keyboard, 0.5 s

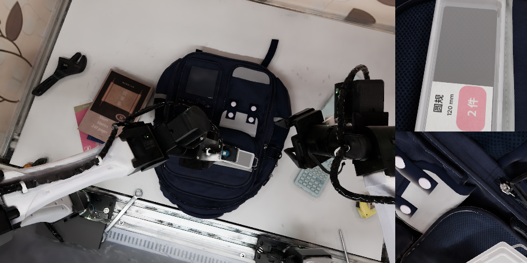R 202 570 85, -34 92 20, 34 32 -88, 64. L 44 649 60, 64 77 -4, -19 10 -98, 41. Camera 749, 0 99 17, 100 0 0

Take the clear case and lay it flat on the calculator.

L> d15 r2 s8 i4 q13 l1 x5
